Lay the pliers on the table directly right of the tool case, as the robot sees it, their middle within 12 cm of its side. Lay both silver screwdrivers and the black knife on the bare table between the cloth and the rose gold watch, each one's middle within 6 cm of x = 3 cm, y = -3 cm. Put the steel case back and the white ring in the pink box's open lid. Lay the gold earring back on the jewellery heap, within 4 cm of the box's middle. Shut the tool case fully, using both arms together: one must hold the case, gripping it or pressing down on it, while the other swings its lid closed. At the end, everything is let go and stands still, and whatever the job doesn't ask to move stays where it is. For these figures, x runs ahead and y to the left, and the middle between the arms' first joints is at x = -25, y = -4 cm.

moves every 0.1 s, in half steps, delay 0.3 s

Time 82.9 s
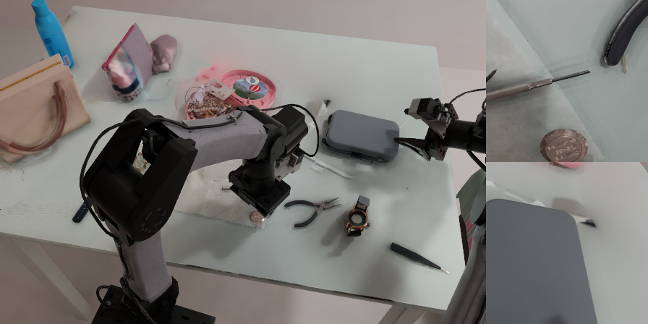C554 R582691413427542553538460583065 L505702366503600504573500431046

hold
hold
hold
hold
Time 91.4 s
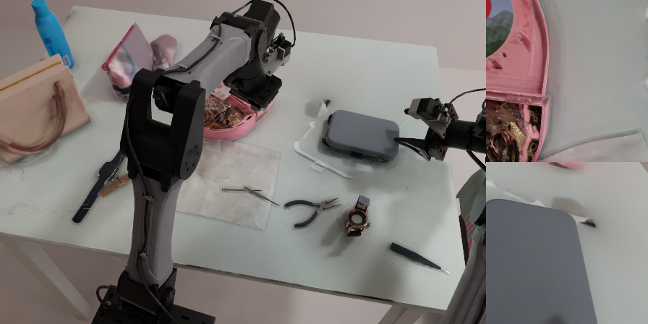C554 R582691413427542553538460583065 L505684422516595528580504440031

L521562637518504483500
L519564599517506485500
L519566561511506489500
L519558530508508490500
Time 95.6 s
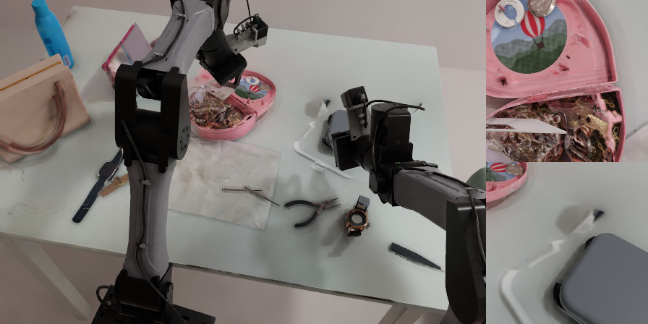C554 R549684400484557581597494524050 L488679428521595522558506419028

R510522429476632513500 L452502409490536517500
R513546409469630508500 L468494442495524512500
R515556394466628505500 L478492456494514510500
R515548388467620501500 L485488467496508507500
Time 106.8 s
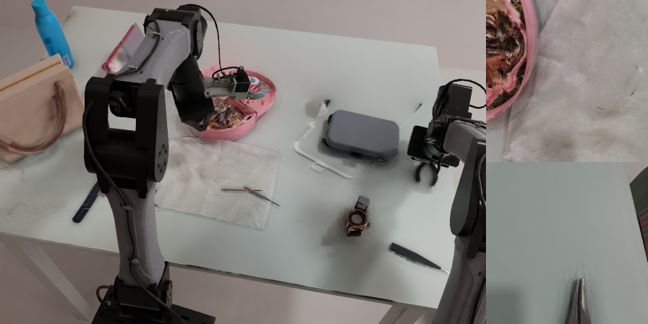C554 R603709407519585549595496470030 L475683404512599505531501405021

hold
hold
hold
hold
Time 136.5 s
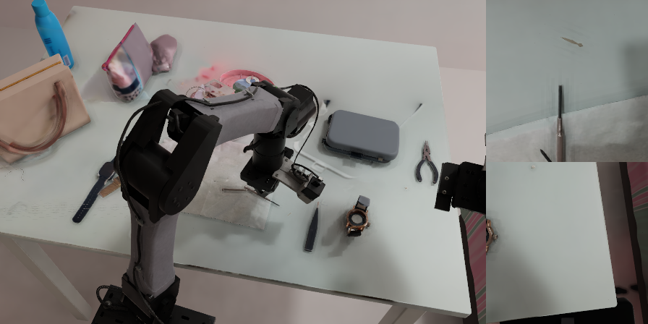C554 R588656341511593535596499473092 L508703377498600500452499412020

L504532507
L502522506
L502520506
L502518506
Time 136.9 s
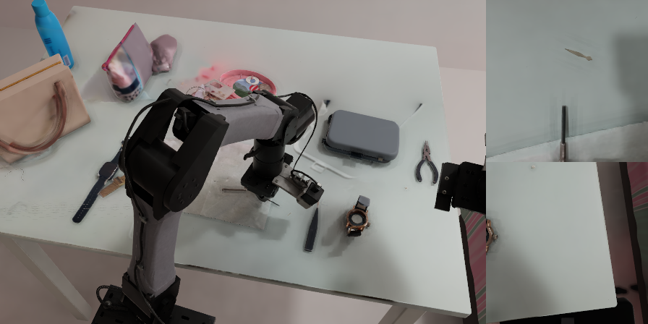C554 R588656341511593535596499473092 L508707377499600501452500412020

L502516506
L502516506
L502516506
L501516504
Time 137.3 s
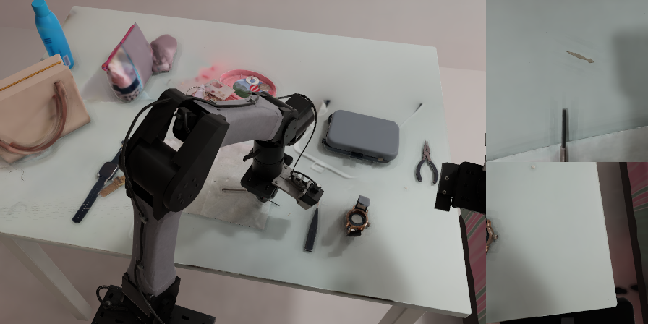C554 R588656341511593535596499473092 L508708377499600501452500412020

L501512504
L501508502
hold
hold
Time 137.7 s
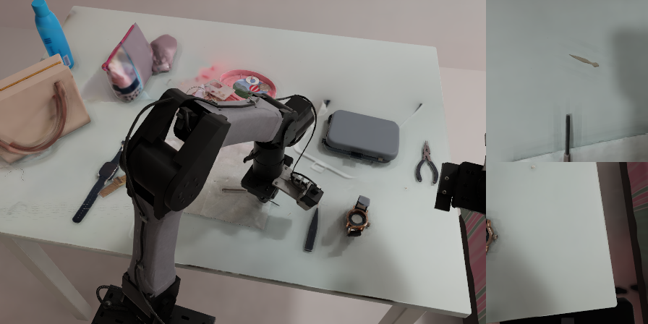C554 R588656341511593535596499473092 L509709378500600501451501413020

hold
hold
L498500499498500501495
L498500501498500501495
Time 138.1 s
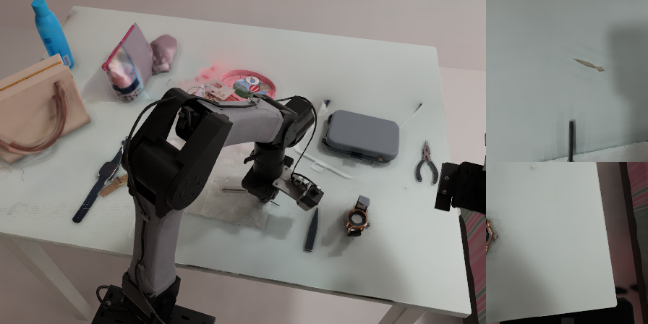C554 R588656341511593535596499473092 L509710378500600502451501413020

L498500501498500501492
L498500499500500500493
L500498500500500500494
L500498500500500500495
L500498500500500500495
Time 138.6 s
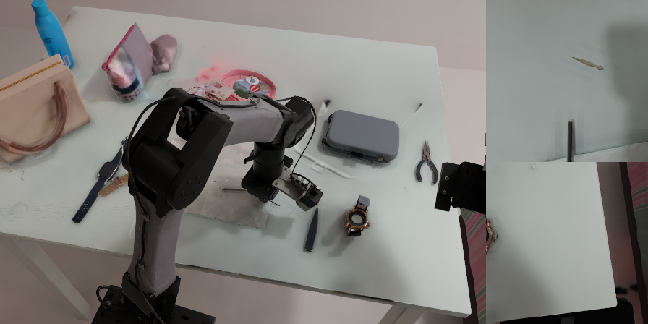C554 R588656341511593535596499473092 L509710378499600501451501413012

L500498500500500500495
hold
hold
L500498500500500500506
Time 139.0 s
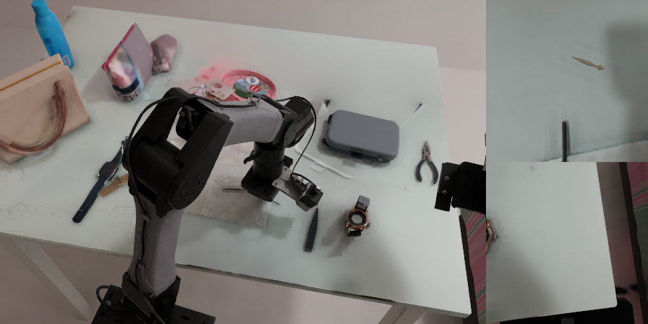C554 R588656341511593535596499473092 L509710378499600501451501413004

L500486500
L500474500
L499452498
L500430500
L500424500
L499426498
L496442495
L496458493
L496468495
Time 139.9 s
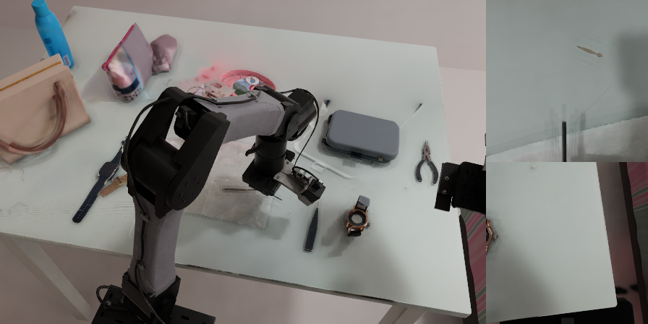C554 R588656341511593535596499473092 L509705379499600501451500413004

L498470499
L500470500
L501470502
L502472501
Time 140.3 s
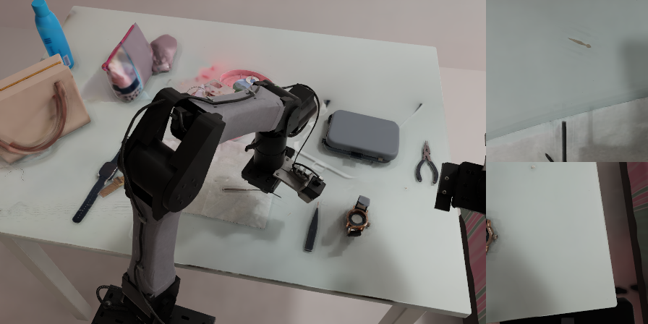C554 R588656341511593535596499473092 L508703378498600500451499413004

L502482501
L500494500
hold
hold
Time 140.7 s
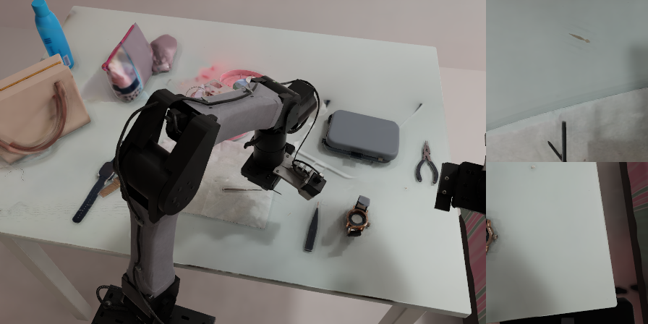C554 R588656341511593535596499473092 L509699378499600501451501413004

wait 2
L506502500500488500500
L512504499500476500500
L522504496500448500500
L533506493498426501500
L541510491498408501500
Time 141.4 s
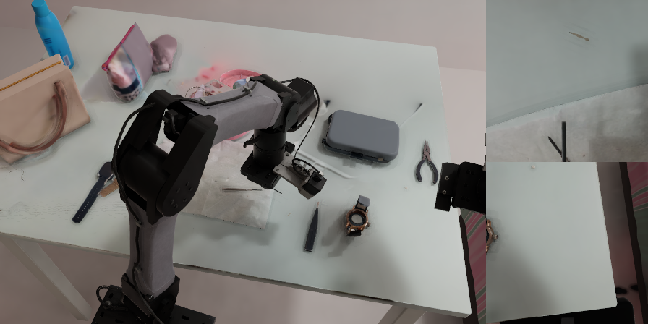C554 R588656341511593535596499473092 L509699378500600501452501412004

L546518487496396501500
L545526484494388502500
L543528484492384502500
L546526485494382502500
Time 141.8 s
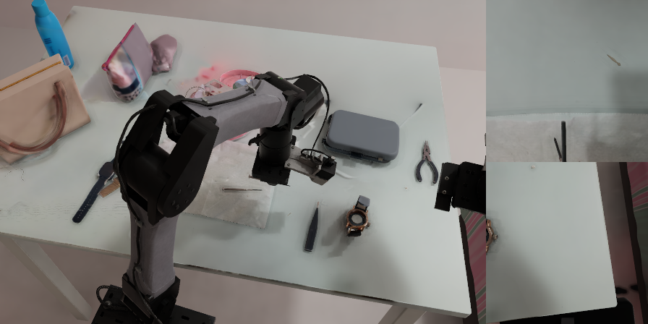C554 R588656341511593535596499473092 L512697378501600503483504402004

L547524489494382502500
L548524487494382502500
L546526487494382502500
L546530485494382502500
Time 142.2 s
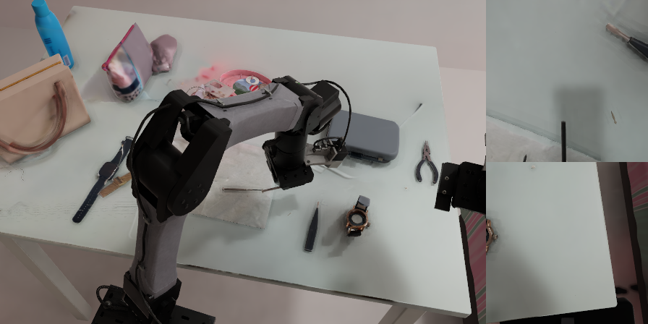C554 R588656341511593535596499473092 L519698376501600503535502406004

L546534485494384502500
L536552488495406504500
L528566490495428504500
L520572497497454503500
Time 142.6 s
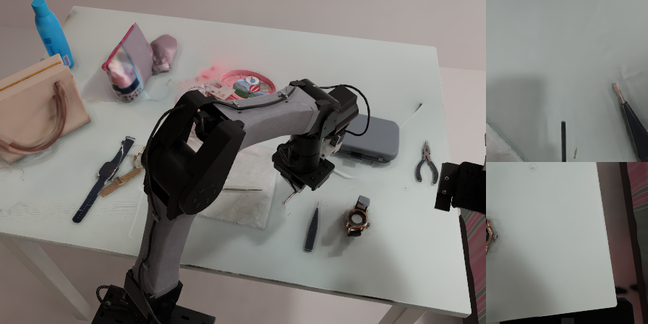C554 R588656341511593535596499473092 L526698374501600502578501438004

L519570501500472500500
L515558500502486499500
L512550497500492500500
L512542497500496500514
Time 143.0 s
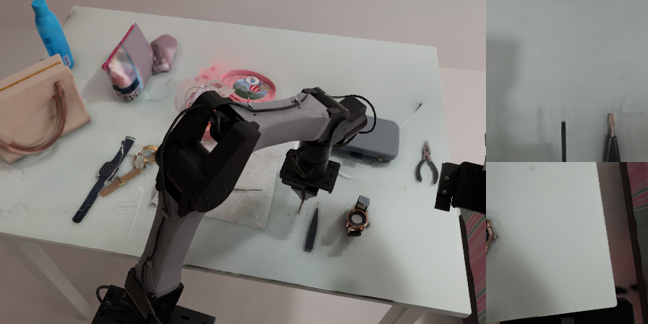C554 R588656341511593535596499473092 L528703372499600500594501466004

L512540497500496500507
L509540495
L507540494
L505534495
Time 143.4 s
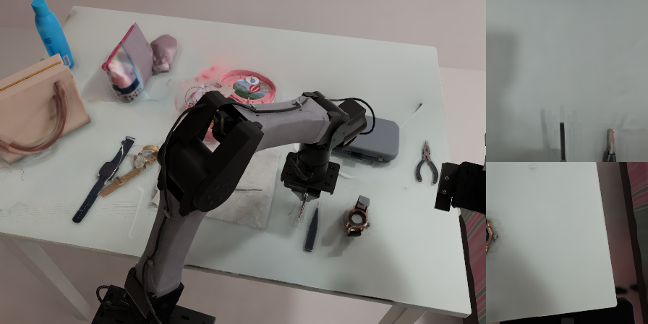C554 R588656341511593535596499473092 L529705373500600501595501470011

L506520498
L507504502
L503500503
hold
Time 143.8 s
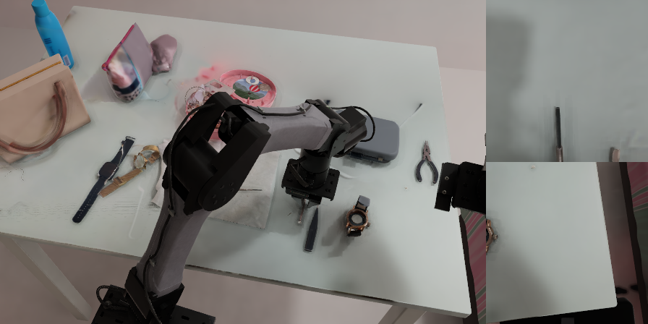C554 R588656341511593535596499473092 L529710371498600499596501471012

hold
hold
hold
L498478499
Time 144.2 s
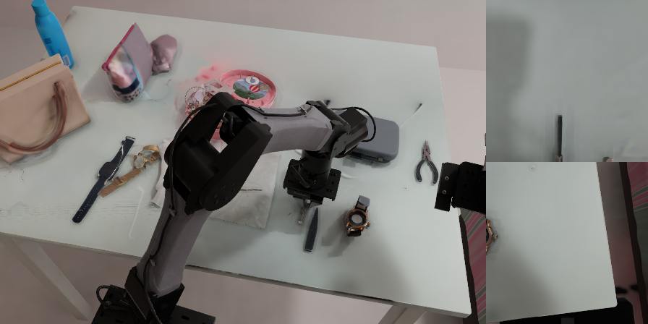C554 R588656341511593535596499473092 L530710372500600500596501471012

L498458499
L484426502501514502500
L472394505501526502500
L444402513502558499500
L416416519502582499500
L393442525502600499505
L382468518499610504506
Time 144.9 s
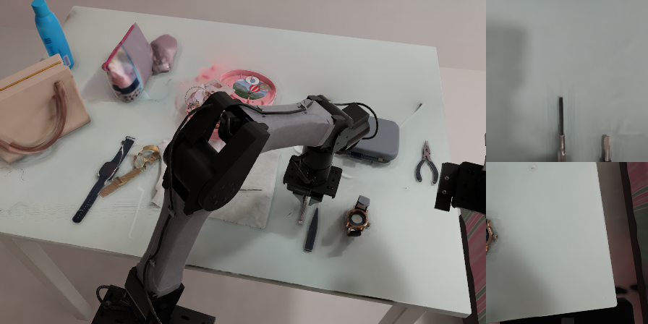C554 R588656341511593535596499473092 L529705372498600499593501465012

L388478514499618504508
L395476516501622502505
L403472518502620499500
L410472518503618497500
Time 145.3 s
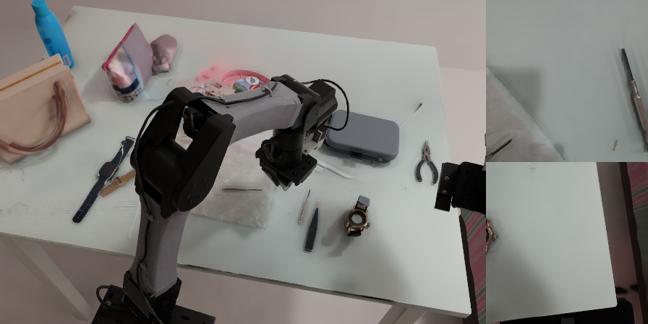C554 R588656341511593535596499473092 L515700377499600500571501430017

L429474515503598497500
L447476510503580497500
L471476506505554496500
L484476500505534496500
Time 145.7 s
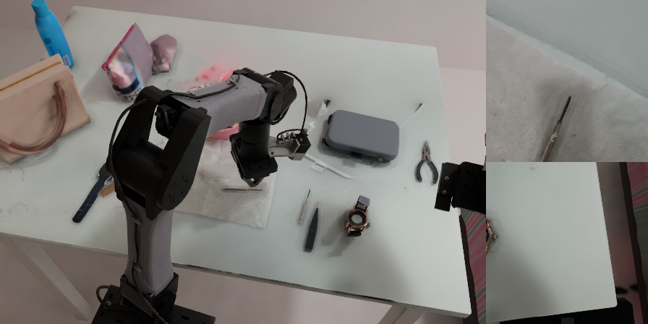C554 R588656341511593535596499473092 L499699381498600499527499404021

L492476500505520496500
L492476502505512496500
L492476502505506496500
L494480502
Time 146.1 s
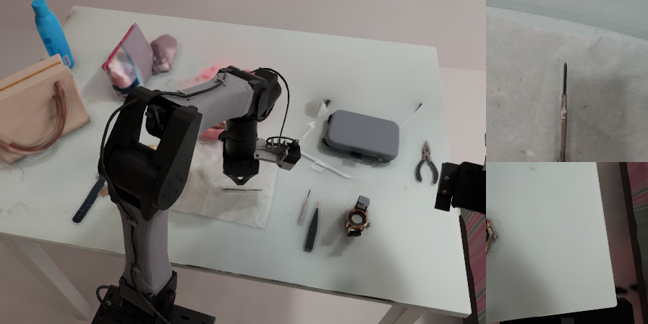C554 R588656341511593535596499473092 L495699382498600498502498400021

L496488499
L497496497
L496502495
L496502495
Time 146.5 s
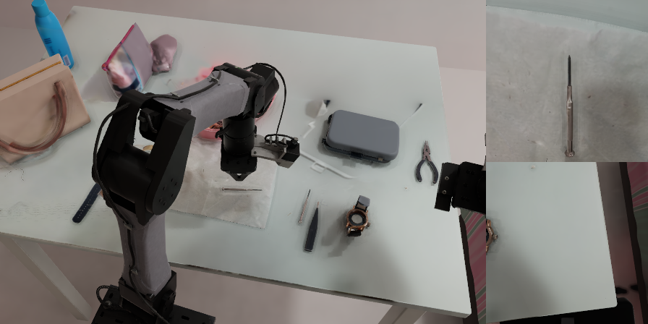C554 R588656341511593535596499473092 L495697383500600502498502400021

L496502495
L498502494
L498502494
L499502496
L499502496
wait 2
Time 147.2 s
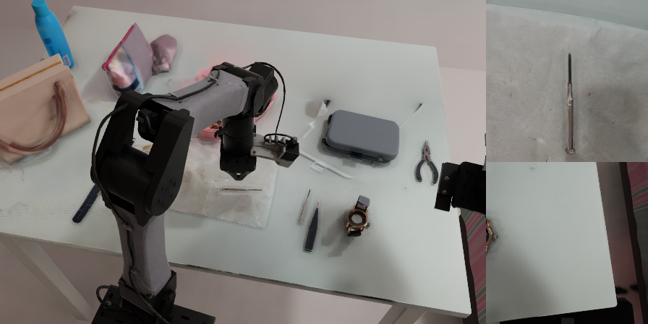C554 R588656341511593535596499473092 L494696383500600502498502400021

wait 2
L501516502
L501532504
L504548505
L508556514
L512558522
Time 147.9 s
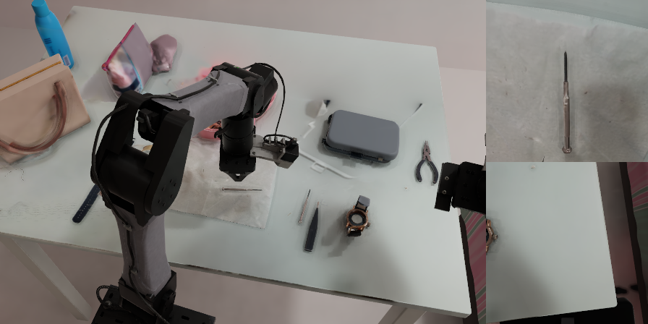C554 R588656341511593535596499473092 L494697382499600500498500400021

L513556525505500496500
L514550527507500496500
L513546525507500496500
L512536520507500496500
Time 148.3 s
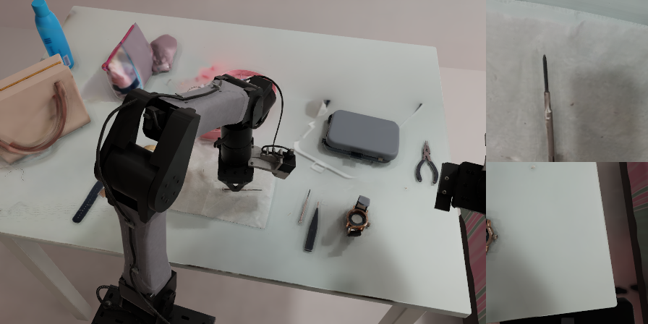C554 R588656341511593535596499473092 L493703380497600497498497400021

L509524516507500496500
L509518516507500496500
L509514518507500496500
L511510518507500496500
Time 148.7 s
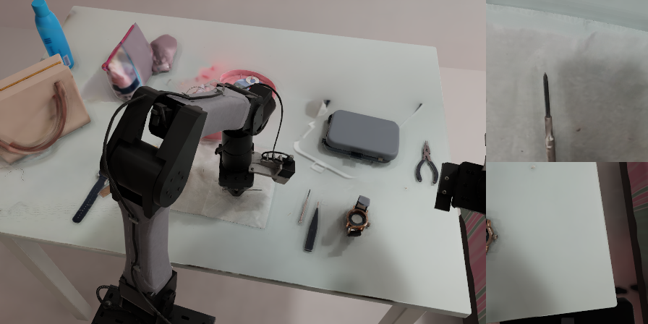C554 R588656341511593535596499473092 L493708380498600498498498400021

L511510518505500496500
L509510518506500498500
L508510514
L507508511
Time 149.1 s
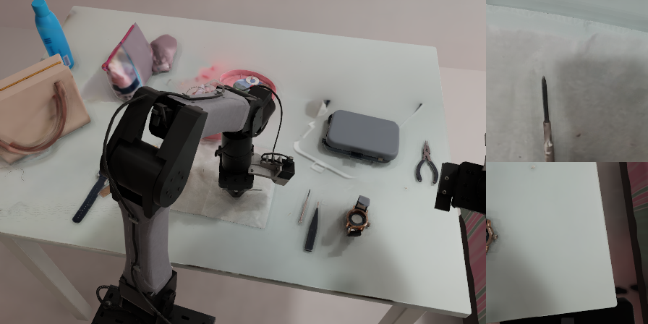C554 R588656341511593535596499473092 L493709380498600498498498400021

L504504507
L503500503
hold
hold
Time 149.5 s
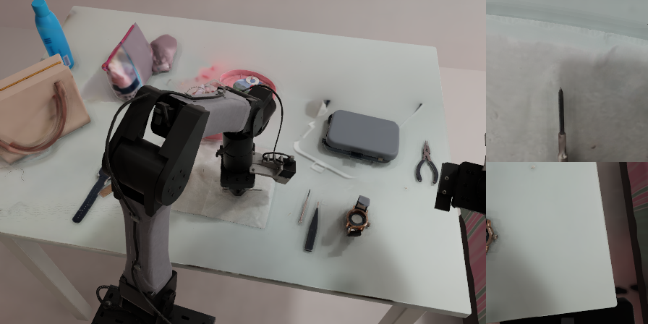C554 R588656341511593535596499473092 L494710382499600500498500400021

hold
L501498502500500500495
L499498502500500500495
L501498502500500500492
L501498502500500500493
L501498502500500500494
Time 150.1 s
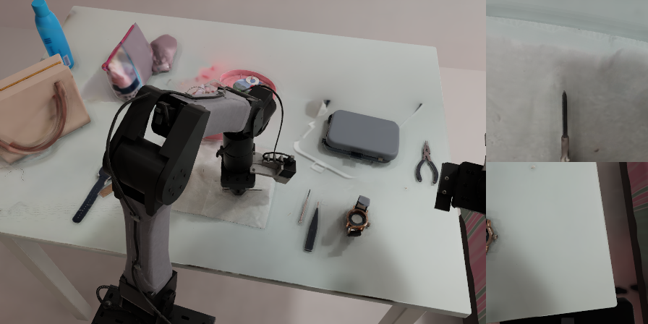C554 R588656341511593535596499473092 L494710382499600500498500400018

L501498502500500500495
L501498502500500500495
L501498502500500500495
hold
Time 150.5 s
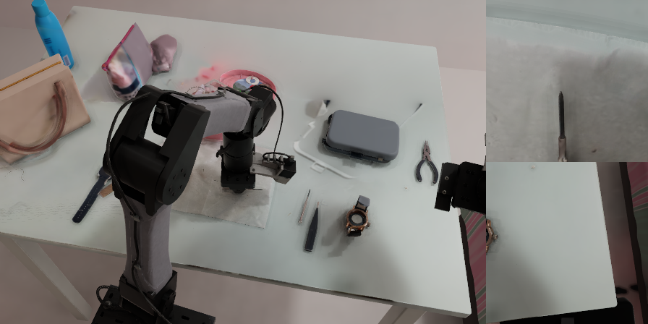C554 R588656341511593535596499473092 L494710382499600500498500400007

hold
L499498498500500500506
L499488498
L499476498
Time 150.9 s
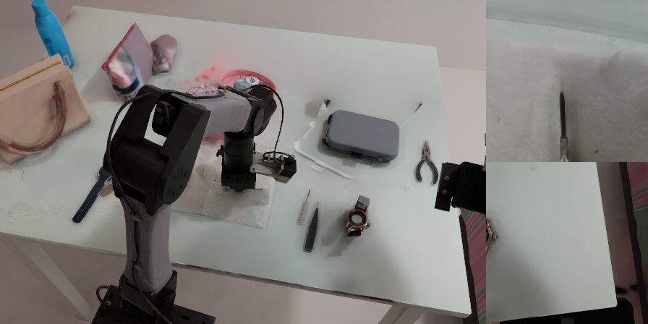C554 R588656341511593535596499473092 L494710383499600501498501400004

L497454497
L496436493
L492434488
L492436486
L489452482
L489466484
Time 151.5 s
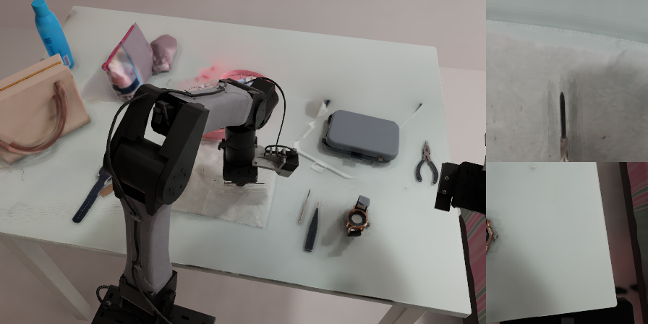C554 R588656341511593535596499473092 L495706384499600501498501400004

L492476486
L493478489
L494478491
L496478493
